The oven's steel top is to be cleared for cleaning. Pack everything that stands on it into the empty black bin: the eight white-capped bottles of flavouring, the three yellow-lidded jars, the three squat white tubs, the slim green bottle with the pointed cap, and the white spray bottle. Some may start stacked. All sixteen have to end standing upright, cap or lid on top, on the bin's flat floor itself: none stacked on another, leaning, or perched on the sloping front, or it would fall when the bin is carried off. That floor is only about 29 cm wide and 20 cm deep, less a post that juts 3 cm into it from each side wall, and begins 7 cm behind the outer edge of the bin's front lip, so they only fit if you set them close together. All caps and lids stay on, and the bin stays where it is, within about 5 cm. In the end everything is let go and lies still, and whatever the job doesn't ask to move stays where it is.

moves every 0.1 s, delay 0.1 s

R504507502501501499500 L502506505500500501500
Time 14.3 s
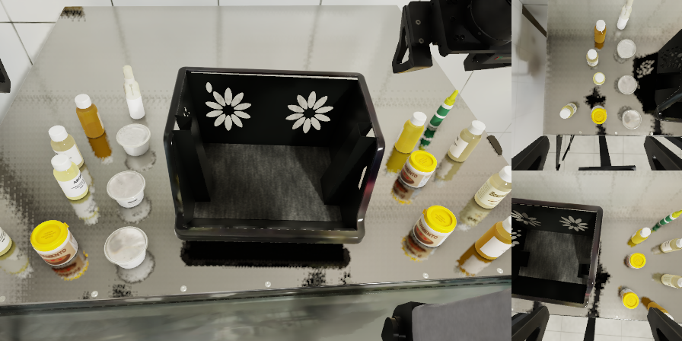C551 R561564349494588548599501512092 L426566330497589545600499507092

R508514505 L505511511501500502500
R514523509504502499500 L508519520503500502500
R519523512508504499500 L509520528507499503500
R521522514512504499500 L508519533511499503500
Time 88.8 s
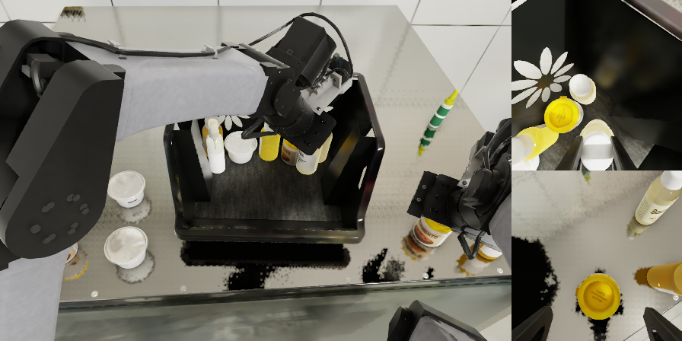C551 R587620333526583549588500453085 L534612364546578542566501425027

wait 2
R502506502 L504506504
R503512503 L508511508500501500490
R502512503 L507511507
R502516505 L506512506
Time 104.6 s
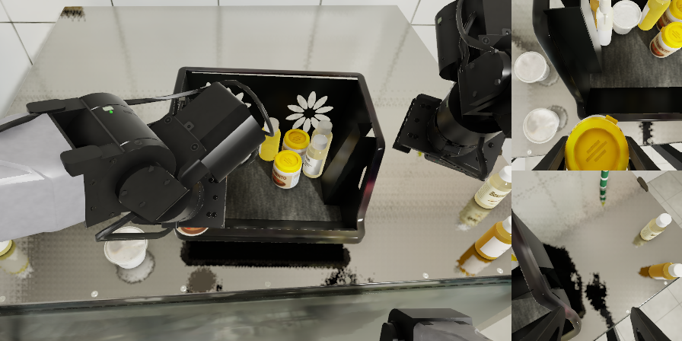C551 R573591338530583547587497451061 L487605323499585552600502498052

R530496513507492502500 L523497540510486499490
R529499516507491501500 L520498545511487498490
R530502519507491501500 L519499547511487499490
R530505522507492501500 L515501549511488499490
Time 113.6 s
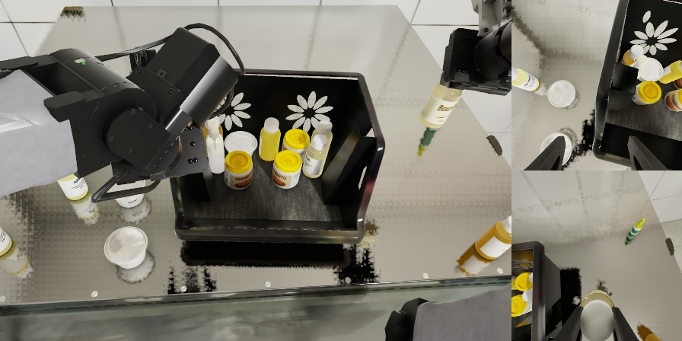C551 R580579365507578562599502487026 L474596335487577563598499521061

R462463494503493499490 L463501496498511502500
R462467494503493499490 L466502500499512501500
R462472495503493500490 L470502504501513500500
R461478497502493500490 L472501508502513500500
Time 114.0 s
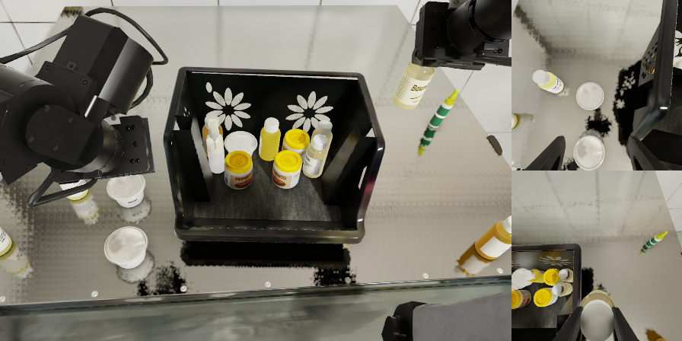C551 R565571366500577563600501499026 L458597335486579560598502520061

R461484498502493500490 L474502511503514500500
R461489500502493500490 L475502515503514499500
R463495501502493500490 L477504517504514499500
R465497503502493500490 L478505519505515499500
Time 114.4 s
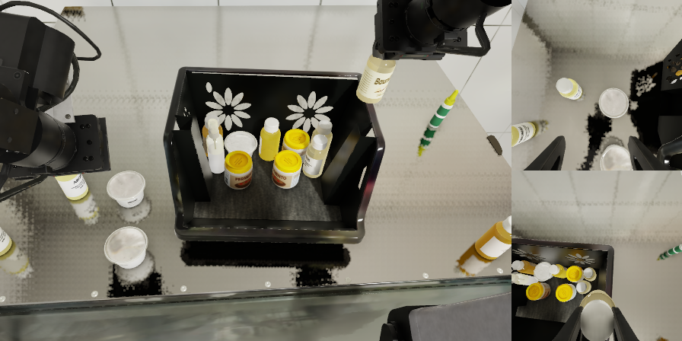C551 R550570366492578563599502510026 L444599337487580558598503517061

R466502505503494499490 L480511521505515500500
R466506507503494500490 L480514522504515500500
R466511508504494500490 L484515523505514500500
R468513509504494500490 L485515524506514500500
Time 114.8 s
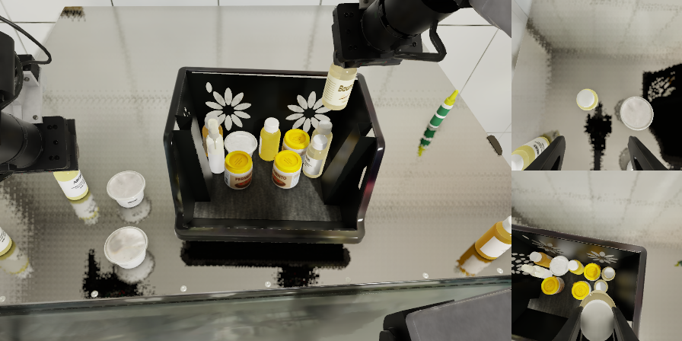C551 R537574366486579559598501521026 L432604341490581558599503513061

R468514510505495501490 L491513521507513499500
R469514511505495501490 L495510519507511499500
R470515512506495501490 L500506516507510500500
R472515513506496501490 L503504515507509500500
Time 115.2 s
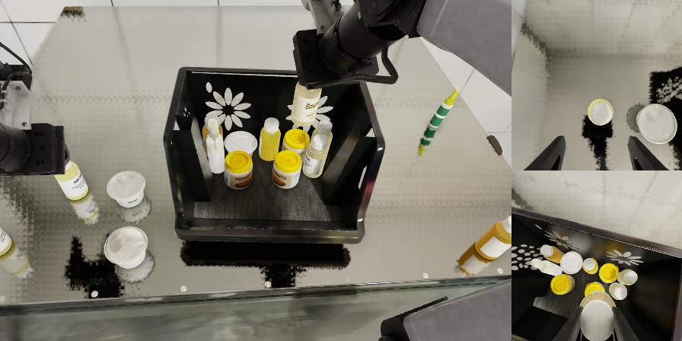C551 R526584367482581556596501529026 L426611345493581558600502509061

R481507512506498502490 L504501511506508500500
R483504512506498502490 L505499509505507499500
R486502511507499502490 L506497506505506499500
R485504509506498502490 L506497505505505499500
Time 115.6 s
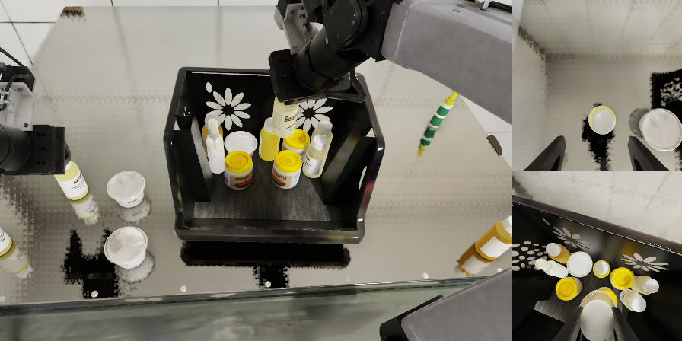C551 R519591368479581555594501533026 L426612347495580560600503506061

R488502508505499502490 L507497505504505499500
R491500509505499502490 L506497504504505499500
R492498509505500502490 L505497504504504500500
R493498508505499501490 L504497502503503500500
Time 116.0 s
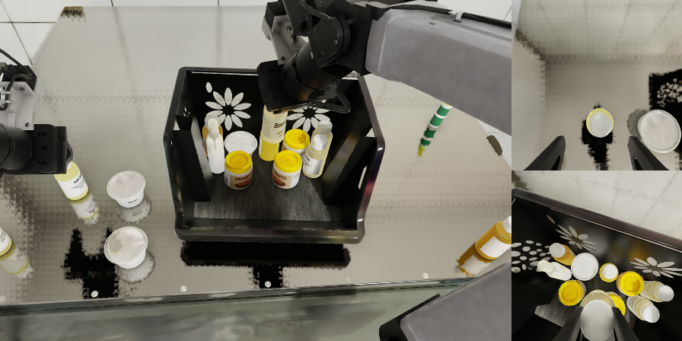C551 R516595368478581555593501536026 L426612348497579561600502503061

R493498507504499501490 L502497501
R494498507504500501490 L501496501
R495498506504500501490 L500496501
R495499506504500501490 L500496500
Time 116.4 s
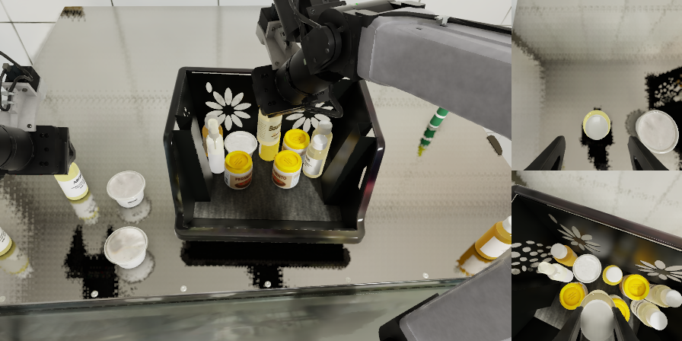C551 R514597369477580555593501537026 L427613349498578563600501501061

R497497506504500501490 L500497499
R498495506505500501490 L500498499
R499492506505501501490
R499491506504501501490
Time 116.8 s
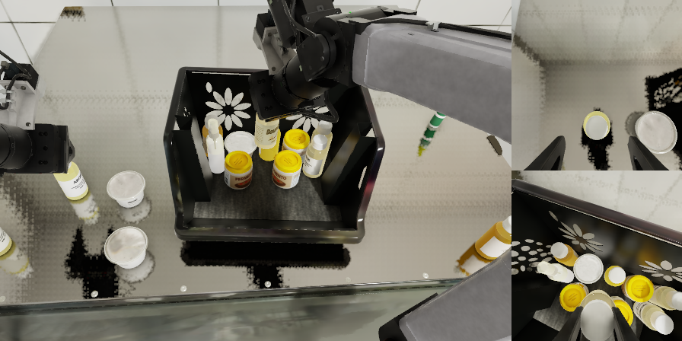C551 R513599369477581555593501537026 L427611349498577564600502501061

R499489506504501501490
R499489506504500501490
R499490506504500501490
R499490505504500501490
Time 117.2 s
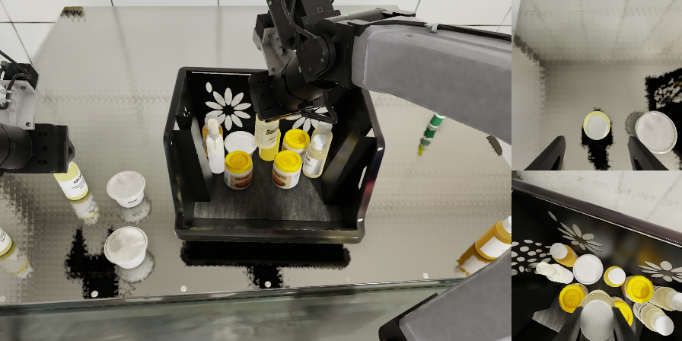C551 R513599369477580555593501537026 L427611349498577564600502501061

R499491504503500501490
R500492502
R500493501
R500493501
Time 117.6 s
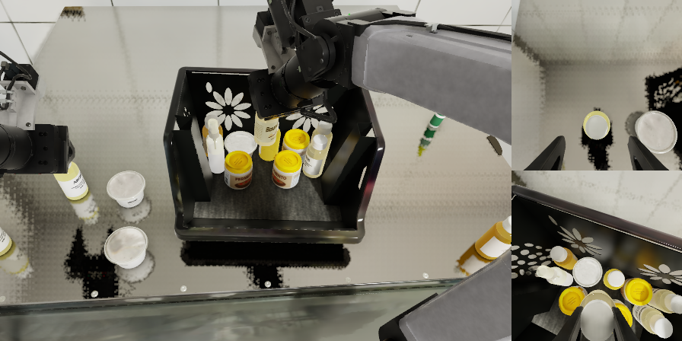C551 R513599370477579557593501537026 L427612349498577564600502501061

R500494501
R500494501
R500496500
R501497500
R501498500
